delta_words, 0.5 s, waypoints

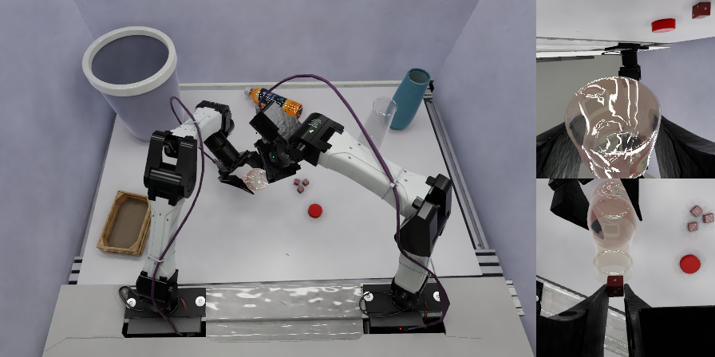R 9 739 428, -32 88 35, 89 16 43, 14. L -30 848 468, 62 61 -49, 66 -6 75, 60. Camera 956, 0 87 50, 100 0 0

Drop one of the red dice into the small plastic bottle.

R left 2 up 10 away 4 tipaway 3 ccw 1 tipleft 3 close 8 L right 0 tipaway 0 close 3
